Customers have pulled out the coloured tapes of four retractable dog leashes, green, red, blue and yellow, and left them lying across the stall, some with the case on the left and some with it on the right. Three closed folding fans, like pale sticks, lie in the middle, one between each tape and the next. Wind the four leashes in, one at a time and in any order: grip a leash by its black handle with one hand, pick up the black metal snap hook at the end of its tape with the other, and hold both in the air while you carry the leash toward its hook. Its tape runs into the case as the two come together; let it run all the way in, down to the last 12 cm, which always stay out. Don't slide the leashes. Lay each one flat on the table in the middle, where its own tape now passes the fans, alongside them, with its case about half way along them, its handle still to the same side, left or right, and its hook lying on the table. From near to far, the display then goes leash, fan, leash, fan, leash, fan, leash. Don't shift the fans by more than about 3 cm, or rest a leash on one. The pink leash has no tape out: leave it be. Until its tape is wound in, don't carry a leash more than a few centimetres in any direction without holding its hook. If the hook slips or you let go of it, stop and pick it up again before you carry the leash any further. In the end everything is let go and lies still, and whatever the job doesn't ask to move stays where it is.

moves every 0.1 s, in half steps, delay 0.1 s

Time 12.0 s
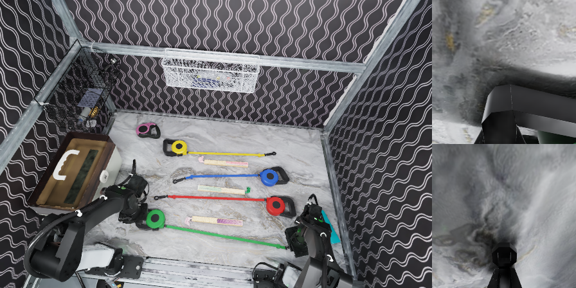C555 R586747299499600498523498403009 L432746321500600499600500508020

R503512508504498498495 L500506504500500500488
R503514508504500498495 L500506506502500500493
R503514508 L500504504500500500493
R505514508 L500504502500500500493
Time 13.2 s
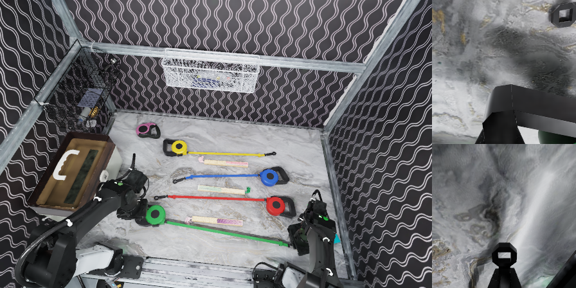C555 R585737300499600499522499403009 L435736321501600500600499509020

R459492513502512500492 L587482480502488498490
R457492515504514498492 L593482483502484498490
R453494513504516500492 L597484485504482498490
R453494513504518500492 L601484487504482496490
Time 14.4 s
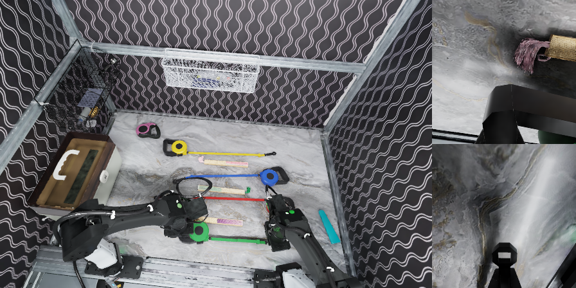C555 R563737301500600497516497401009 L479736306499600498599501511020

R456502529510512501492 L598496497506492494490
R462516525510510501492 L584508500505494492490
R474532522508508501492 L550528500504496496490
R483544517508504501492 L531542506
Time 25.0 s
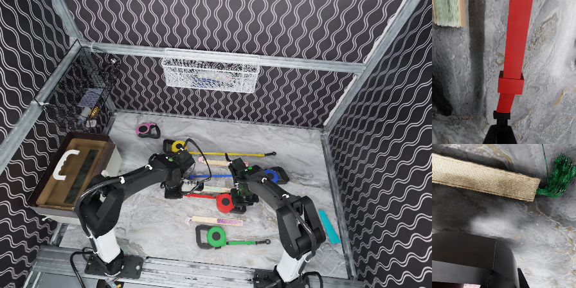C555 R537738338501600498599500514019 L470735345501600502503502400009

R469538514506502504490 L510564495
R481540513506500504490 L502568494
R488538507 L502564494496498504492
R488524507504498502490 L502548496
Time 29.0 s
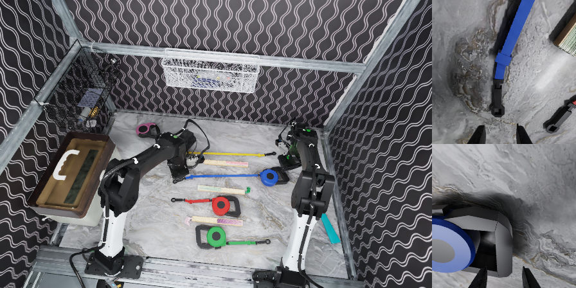C555 R589734378498600499594502535034 L470735367499600499543499410030

R502500500498494498500 L488500505
R500498500500494498500 L490500505
L492498505
L496500502
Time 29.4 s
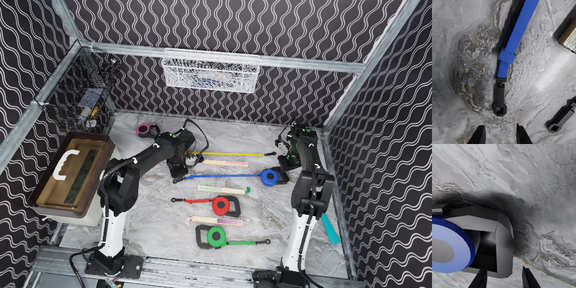C555 R589734378498600498593502537034 L469735367499600499544499410030

hold
hold
hold
hold
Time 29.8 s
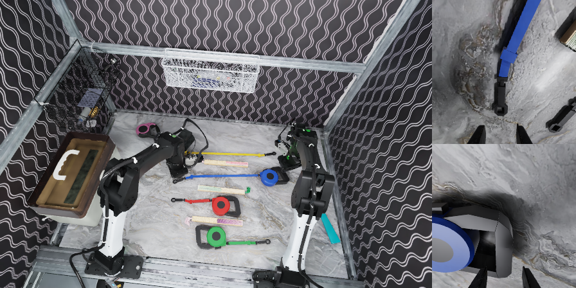C555 R589734378499600498593502538034 L469735367499600499544499410030

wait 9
R502516504502502500507 L502518504504506498500
R503534508506504500507 L505540510506512498500
R502550504 L503558508504512498500
R502558496500502500500 L500564506502508498500
R502548500 L500558504502506498500
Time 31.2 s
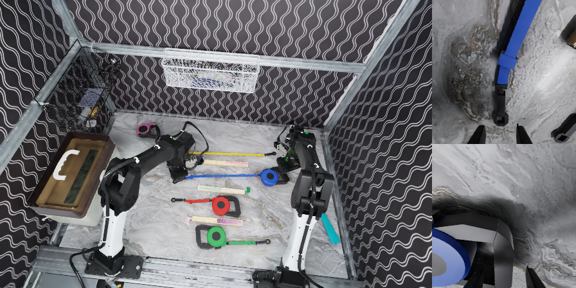C555 R589739378499600499593501538040 L469740367499600499541499409030

R502542502 L500548504
R502544498 L502540506
R501546492 L502536506
R501542492496502500500 L500536502502502500493
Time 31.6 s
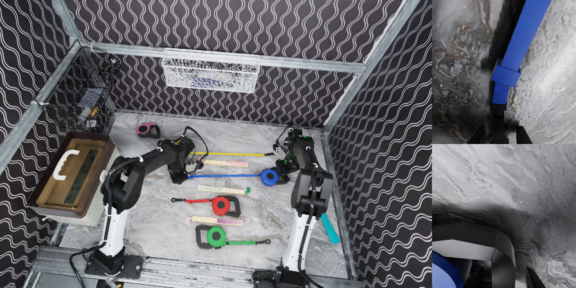C555 R589743379499600500593501538040 L468747367499600499540499409030

R499540488494502500500 L498538496500502500493
R499534488494502500493 L496540494500502500486
R499534486494502500493 L496540496502502502486
R499530486494502500486 L494540498500502502488
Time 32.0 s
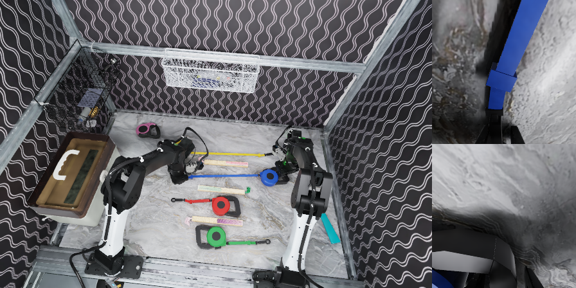C555 R589745379499600501593500538036 L469748366501600498540498408017

R499528488494502500486 L494540498500502504491
R499524488494502500486 L492540501502502504493
R499524488494502500487 L492540501502502504494
R499522488494502500488 L492540501502502504495
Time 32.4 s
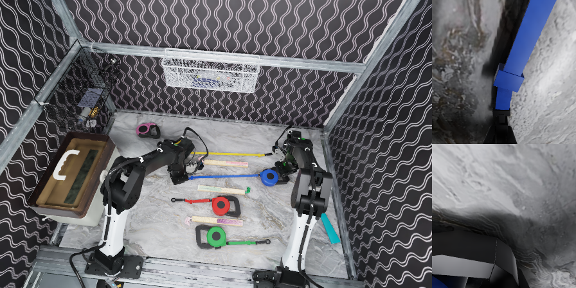C555 R589746379499600501593500538019 L469748366501600498540497408009

R499522488494502500493 L492540501502502504495
R499522488494502500493 L492540501
R499522488494502500493 L492540501
R502482502504502500482 L498494504504500500490
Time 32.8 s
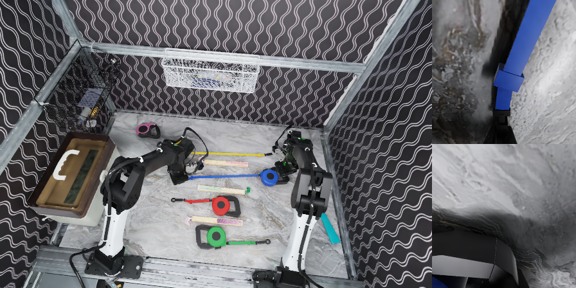C555 R589746379499600501593500538019 L469748366502600498540497408009

R503444518514500497490 L504450506506500496492
R503420520520500497490 L505430512510500495492
R504398524524502496490 L509410517516500493492
R493396519524504498490 L510412521518502493492
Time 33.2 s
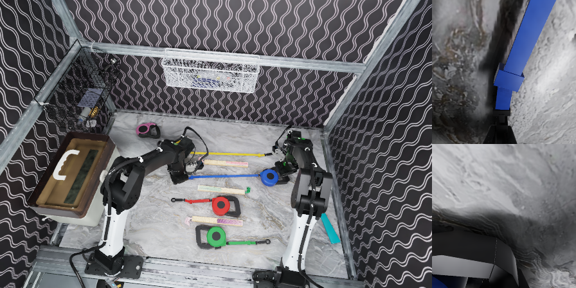C555 R589745379500600502593499538019 L469746366502600498540497408009

R479402514522508498490 L509418519516506493492
R452420507518512501490 L511444519512510495492
R428440499512514503490 L511466517508516497492
R409454493508518505490 L511476517508520497492
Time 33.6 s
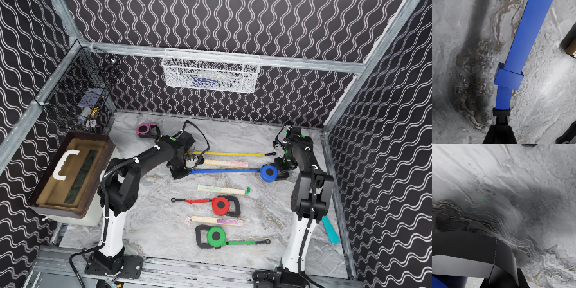C555 R585738380502600507594496535019 L471739369504600502539501408009

R405456495509520507490 L513480519506522500492
R406452497511524507490 L514486521506522500492
R408446499513524507490 L514492521504522502492
R408444499513526507490 L513496517504524502492
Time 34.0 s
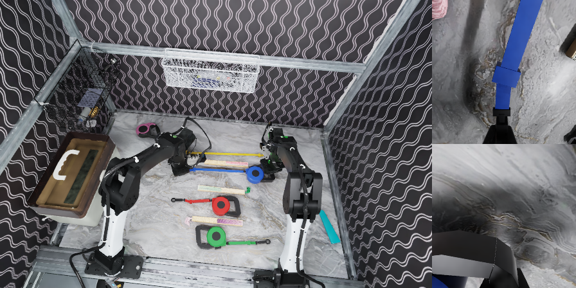C555 R569740377501600504596498529019 L472737372504600505531503405009

R408444499513526507490 L513496517504524502492
R406448501513526509490 L515494517504524502492
R406452505513524509490 L515492519504522502492
R406452507513522509490 L517492517504520500492
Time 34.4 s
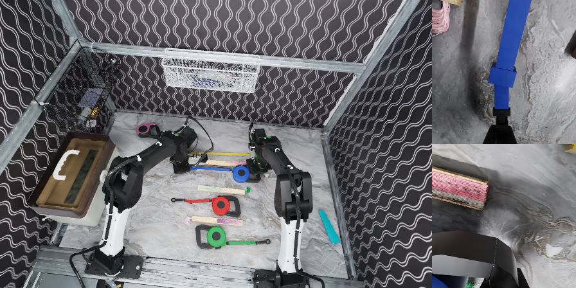C555 R554739376500600505598499521019 L473737375503600505522504402009

R405452511513518509490 L515492515504516500492
R417466516511514507490 L515504507502512500492
R431484517506510506490 L514514503500510502492
R462520507498508502490 L508536493494508504492
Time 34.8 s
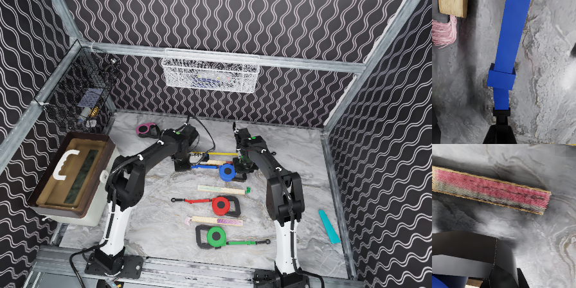C555 R539737375498600508599500516019 L474737377503600506516505401009

R486546495490506499490 L505552488492506505492
R498544494490504499490 L505554488492506505492
R500536496492502501490 L505550488492504505492
R498518500 L505538490494504502492
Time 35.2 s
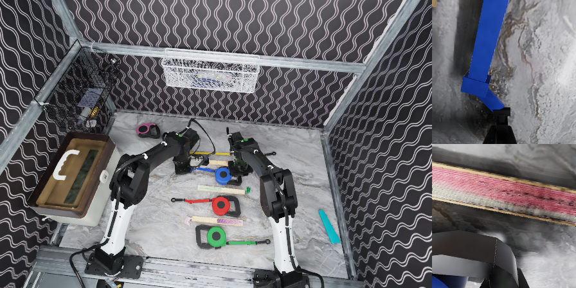C555 R536745374500600502599500514019 L473745376500600501515501401009

R498508502500502500490 L505530490496504502492
R500508502 L508516493
R500508502 L508510493
R500508502 L508510493
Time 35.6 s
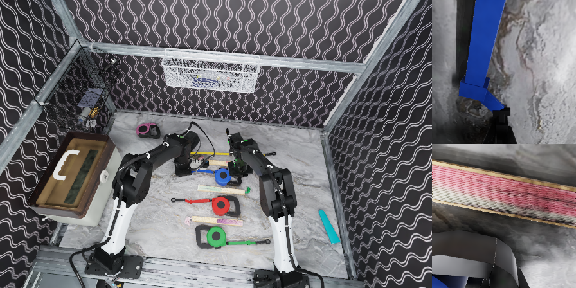C555 R536746374500600501599500514019 L473748375499600498515499401009

R500508502 L508510493
R500508502 L508510493
R500508502 L508510493
R500508502 L508510493
R500508502 L505510492
R500508502 L505510492
R500508502 L505510492
R498498504502500500516 L504498500500502500516
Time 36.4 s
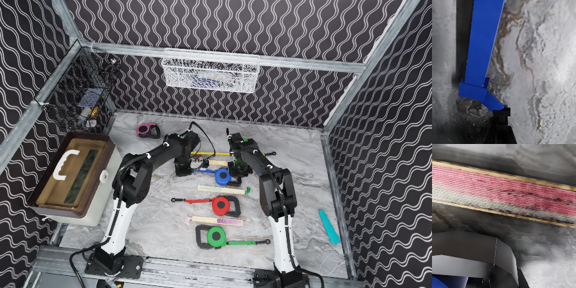C555 R536746374500600501599500514019 L473748375498600499515499401009

R498488506504500502516 L502488506504500498516
R497482508506500502514 L505482510506500498513
R497468508506498502500 L507476512506500496500
R495438512512498503500 L507440514512500493500
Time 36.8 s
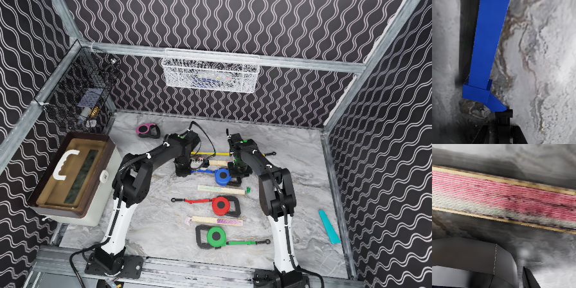C555 R536747374500600501599500513034 L473748376499600499515500401024

R495410516516498505500 L509402517517500491500
R495372520525494506500 L512356525527496484500
R496336526533488510500 L517312535536492477500
R515336541536462503494 L503328548542472471514
R534358552536438497494 L488366557542452469514
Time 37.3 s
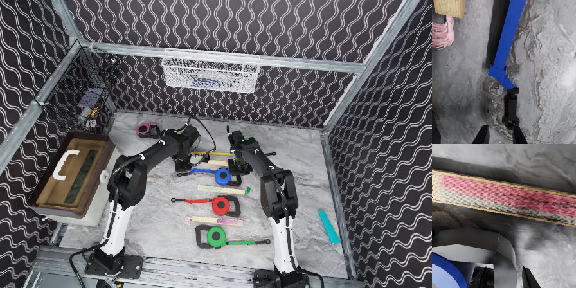C555 R535740376498600506599501515033 L475735379504600509516508402027

R569408563531402486500 L461420569539422461508
R601450569524378472500 L436454587541400453500
R620458579526362468500 L423462600544384447500
R617460592530352466500 L424446612554378444500
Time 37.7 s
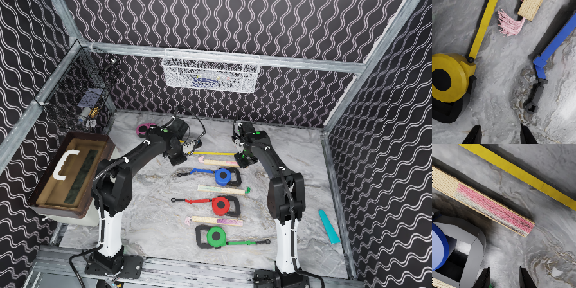C555 R544731384497599517585494553028 L468728385510596525550517415037

R611466588528346466500 L428430618560376441500
R606470585525344464500 L428422616562374443500
R600472585526350466500 L430438609558382448500
R598474583526358470500 L429456601555388452500
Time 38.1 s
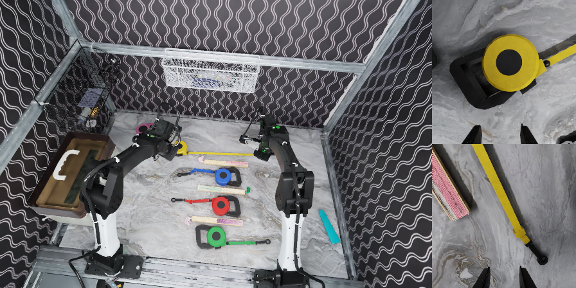C555 R563731398498597525534478591028 L455729397507588548591514461037

R575488563522390476500 L444480578545414463500
R549502541517420483500 L456502561536436471500
R519510511507450491500 L473518540523462482500
R496510500502468500500 L482522523513478491500
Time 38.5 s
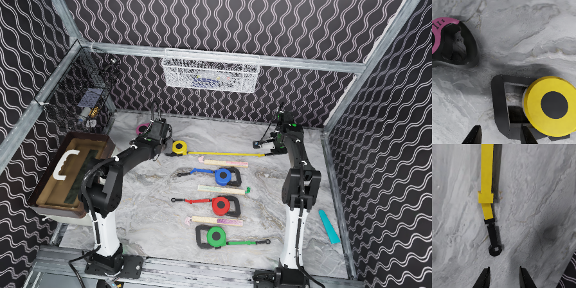C555 R577734407496595530488469594028 L448730406497579562600503500037

R494500494500482502500 L487504519512486495500
R494492494500488504500 L487486521512490495500
R496484496502490504500 L489478521512492495500
R496482498502492504500 L489478519512492497500
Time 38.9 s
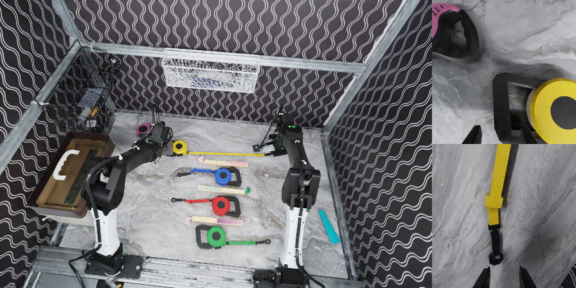C555 R577737407494595529480470593028 L447734406496579562600501504037

R498480498502492502500 L489480519512492497500
R498480498502494502500 L489480519512492497500
R500480498502494502500 L489482515510494497500
R500480498 L493486511506496500500
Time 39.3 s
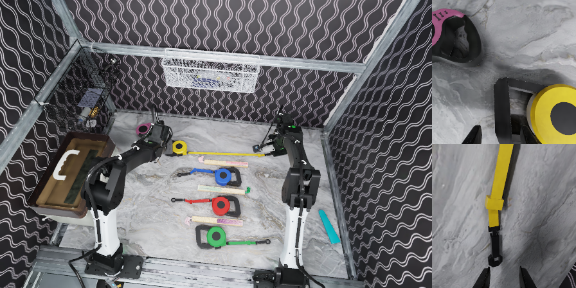C555 R576737407493595529478470593028 L447733407496577564600500506037

R500480498 L496490504
R500480500 L500492502
R500480502 L502494500
R502480504 L502494500
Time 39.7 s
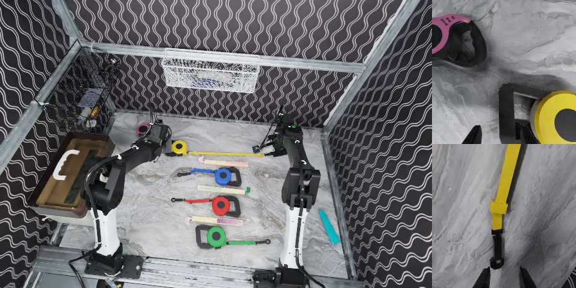C555 R576737406492596528477471593028 L446732408495576565600500508037

R502482504 L502494500
R502484504 L502494500
R502484504 L502494500
R500484504 L502494500
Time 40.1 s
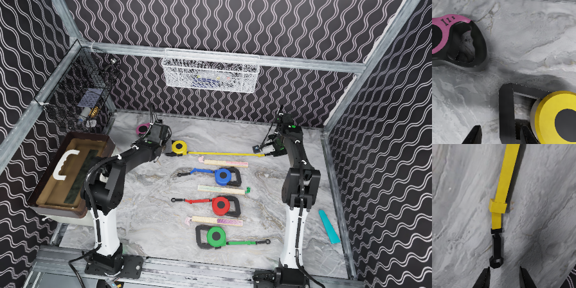C555 R576737406492596528477470593028 L446732408495576565600500508037

R500488504 L502494500
R502492502 L502496500
L502496500
L502494500
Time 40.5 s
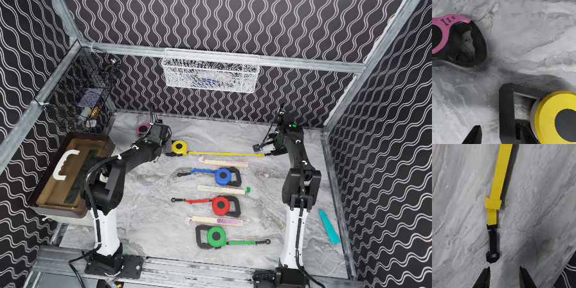C555 R576734407492595530477469592028 L446732408495576565600500508037

L502496500
L500496500
L500496500
R500504500 L500496500
L502496500
R503520492490502499500 L505506512506498500500
R505534484480504497500 L508516525512496499500
R505550486476504496500 L506532530512496499500
R505582482468506494500 L504554528506496500500
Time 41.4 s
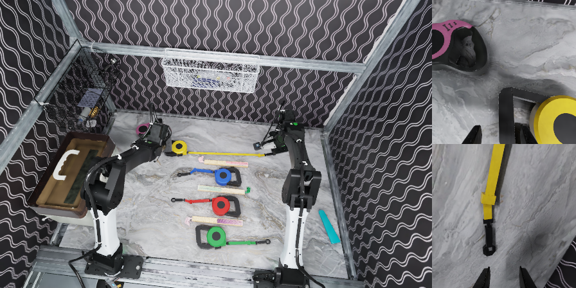C555 R576730408492595531477468592028 L446731410494573568600500509037

R503606480466506494500 L503576520
R501606480470506496500 L501584516494498500500
R501590480478504498500 L499572514
R497570482484502499500 L499556514
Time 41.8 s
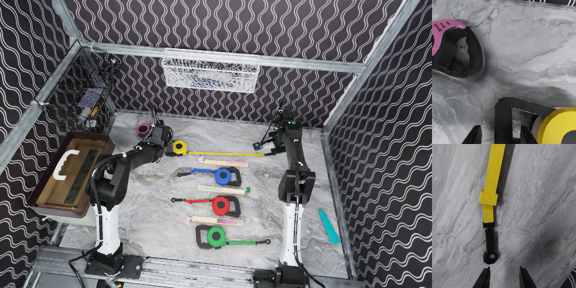C555 R577738409495597524478476594028 L446737413494573569600500509037

R497562486490502499500 L501544512
R497560490490502499500 L503540510498500500500
R497558492492502499500 L503534508
R498542502 L500532506
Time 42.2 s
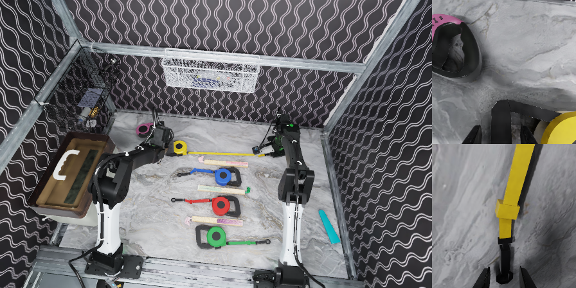C555 R577744407495598519478480595028 L446740414494572569600499509037

R498552498 L500528506
R498558494 L500526506
R497558490494502498493 L500528504
R497552492496502498493 L500528504
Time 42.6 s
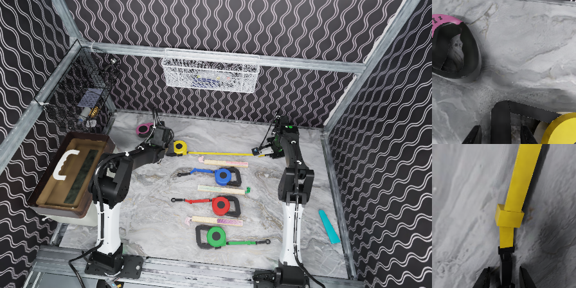C555 R577747407495598520478480595027 L447740414494572569600499509037

R497552490494502498486 L500530504496500500493
R495554490494502498487 L500530504496500500493
R495554490492502499489 L500528502496500500486
R497552488492502499492 L500518502496500500486
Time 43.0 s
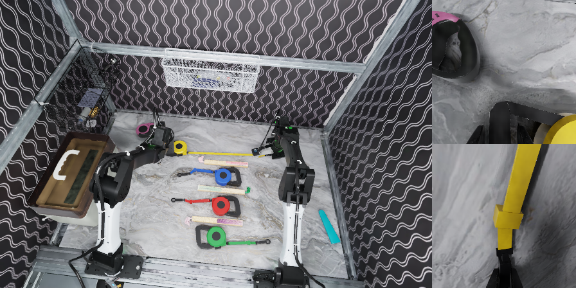C555 R577747407495598521478478595011 L447742414494573568600500509029

R497552486490502499495 L500506504500500500486
R495552484490502499495 L502498504502500498488
R495552484490502499491 L500498500500500500493
R497552484490502499491 L500498502500500500493
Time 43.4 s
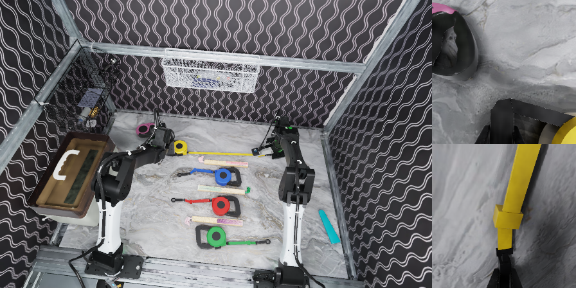C555 R578747408495597522478478595010 L446744414493574567600500509020

R497550484490502499491 L500498500500500500493
R497550484490502499491
R498496500502500500491 L500470504506500498481
R501440516514500499491 L503442508512500497490
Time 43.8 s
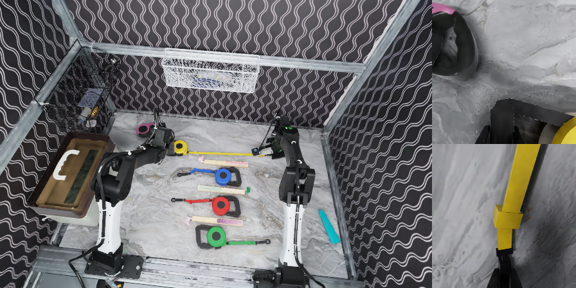C555 R578747408495597522478477595010 L446744414493574567600500509020

R501420520518500499491 L503416512518500495490
R502400524522500498491 L503390514522500494490
R499408520520502499491 L513376517525498492490
R497428512516502499491 L524372520525496492490
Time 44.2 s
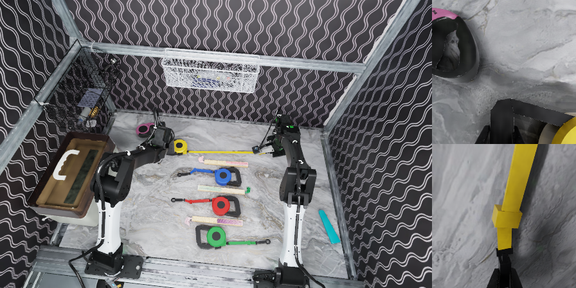C555 R578741409495596527478473594010 L447741415494572569600500509020

R490456507512504501491 L549406514520494493490
R484476505510504501491 L567442507512494495490
R476486508508504501491 L590462495506494496490
R471482512510504501491 L598474493502494496490
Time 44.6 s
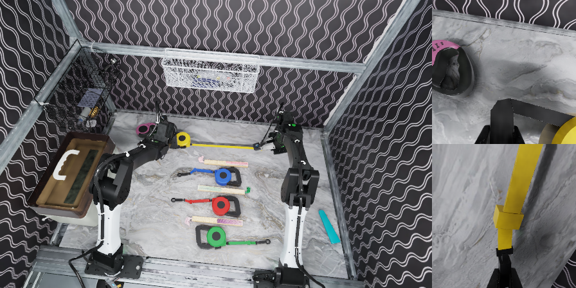C555 R578736409496595531480469593010 L453731417494567574599497511020

R467478516512506503491 L594488493500492496490
R467476512512506503491 L586498492498490498490
R471474514514506503491 L579502490496488500490
R471472514514506501491 L581498490496488500490
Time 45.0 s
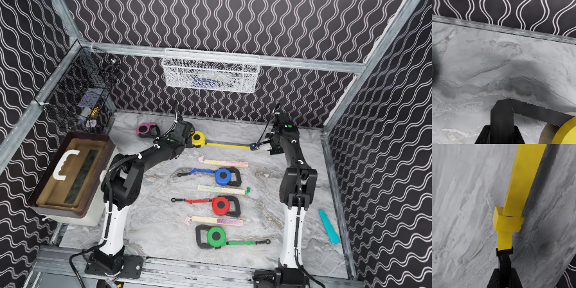C555 R574737410495595532482468593010 L470729417496567574599495510020

R471470516516506501491 L581494490498488500490
R471472516514506503491 L581492488498488500490
R471474514514506503491 L581494486496490500490
R471474516514506503491 L579496486496490502490
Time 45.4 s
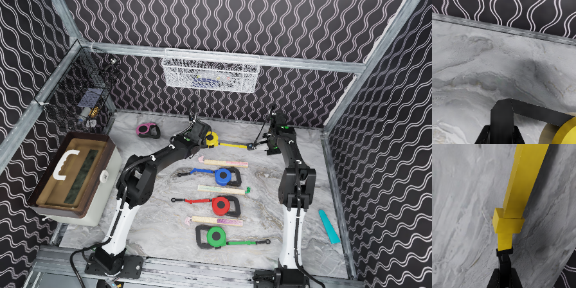C555 R570737410495594535484465592010 L486729417496568573599493511020

R473492510508504501491 L573506485496490504490
R471508508504502500491 L569516483494492504490
R474520506500502500491 L549532482492492507490
R480534501496502500491 L529544486493494509490
